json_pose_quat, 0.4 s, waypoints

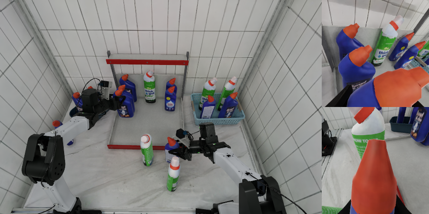R 264 -103 161, 16 90 -40, 98 -20 -7, 39. L 526 170 224, 80 -51 -30, -45 -85 26, 63. Camera -116 -57 900, 65 1 -76, 1 -100 0
{"right": {"position": [0.264, -0.103, 0.161], "rotation": [0.369, -0.659, -0.514, -0.408], "gripper": 0.039}, "left": {"position": [0.526, 0.170, 0.224], "rotation": [0.244, 0.797, -0.115, 0.540], "gripper": 0.063}}

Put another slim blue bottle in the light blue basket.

{"right": {"position": [0.264, -0.101, 0.178], "rotation": [0.364, -0.634, -0.525, -0.436], "gripper": 0.000}, "left": {"position": [0.525, 0.171, 0.182], "rotation": [0.239, 0.812, -0.110, 0.521], "gripper": 0.023}}
